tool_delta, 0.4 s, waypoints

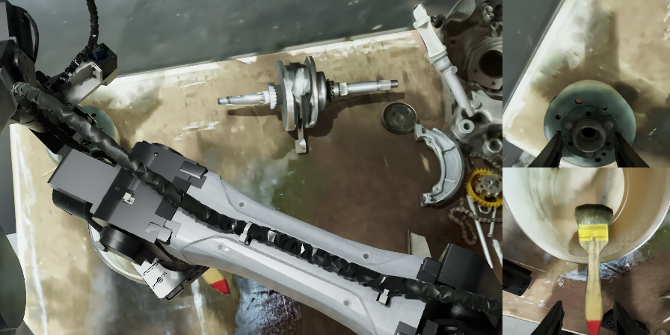R -68 666 122, 5 100 -2, 76 -3 65, 49. L -251 760 333, 14 97 18, 72 3 -69, 51. Camera 822, 0 94 33, 100 0 0

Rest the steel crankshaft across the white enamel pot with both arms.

R484598497465525463501 L554532440506509531501
